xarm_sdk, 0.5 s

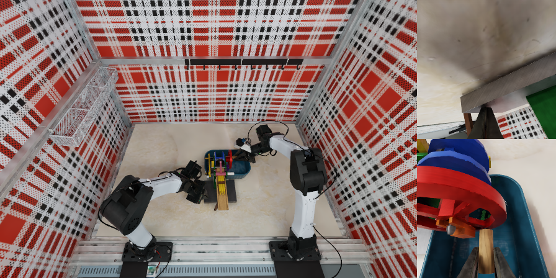R 410 -96 100, -2 82 -57, 100 1 -2, 15. L 225 63 35, -1 -52 -85, 88 -41 25, 0. Camera -125 52 895, 64 0 -77, -1 -100 0
right.set_servo_cartesian([409.8, -95.6, 100.4, -177.7, -55.4, 88.4])
right.set_gripper_position(144)
left.set_servo_cartesian([224.9, 63.1, 34.6, 163.7, 27.4, 57.0])
left.set_gripper_position(0)

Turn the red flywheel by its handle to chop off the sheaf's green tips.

right.set_servo_cartesian([409.1, -93.4, 154.6, -179.8, -55.1, 90.1])
right.set_gripper_position(0)
left.set_servo_cartesian([211.7, 78.8, 12.9, 169.4, 24.7, 59.9])
